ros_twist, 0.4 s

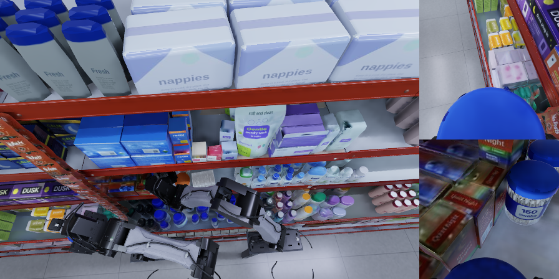R 303 226 94, 82 37 -44, 42 -91 1, 70. L 51 438 211, 17 74 -65, 98 -22 2, 71. Camera -84 11 980, 51 -1 -86, -6 -100 -2

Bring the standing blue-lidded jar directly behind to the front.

right_twist: {linear: {x: 0.065, y: 0.004, z: -0.022}, angular: {x: -0.03, y: 0.10, z: -0.01}}
right_gripper: {position: 0.065}
left_twist: {linear: {x: 0.000, y: 0.001, z: -0.001}, angular: {x: -0.01, y: -0.01, z: -0.01}}
left_gripper: {position: 0.067}
